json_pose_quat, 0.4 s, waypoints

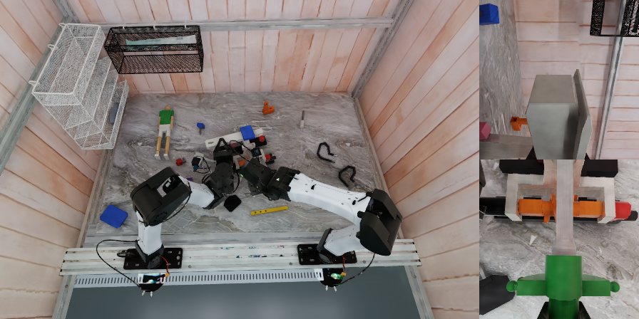R 241 -75 129, 54 10 -83, 25 -97 5, 20. L 383 56 153, 100 8 -1, 1 1 100, 24. Camera -148 -5 966, 49 0 -87, -2 -100 -1
{"right": {"position": [0.241, -0.075, 0.129], "rotation": [0.014, -0.949, -0.127, -0.287], "gripper": 0.020}, "left": {"position": [0.383, 0.056, 0.153], "rotation": [0.482, 0.479, 0.523, 0.514], "gripper": 0.024}}

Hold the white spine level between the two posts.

{"right": {"position": [0.254, -0.067, 0.129], "rotation": [0.021, -0.949, -0.129, -0.287], "gripper": 0.000}, "left": {"position": [0.383, 0.057, 0.152], "rotation": [0.479, 0.480, 0.524, 0.515], "gripper": 0.000}}
